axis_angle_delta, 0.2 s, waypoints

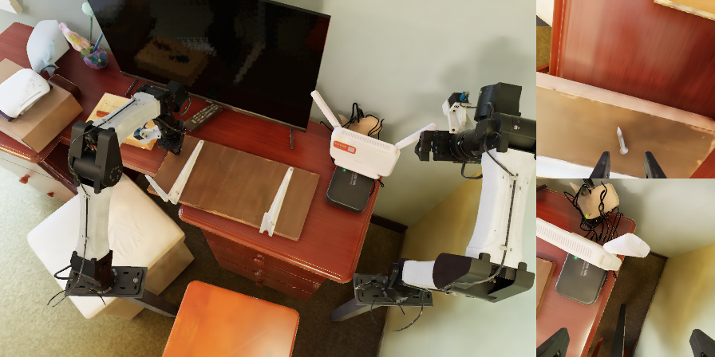R 272 -445 308, 45 1 -89, -1 -100 -2, 95. L 422 259 45, -1 0 -100, 100 -2 -1, 28. Camera -163 -42 962, 47 0 -88, 3 -100 1

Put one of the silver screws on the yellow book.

right position: 0.0 0.0 0.0; gripper: 9.5
left position: -0.2 0.0 -0.7; rotation: -0.17 0.62 0.77 0.9; gripper: 2.8
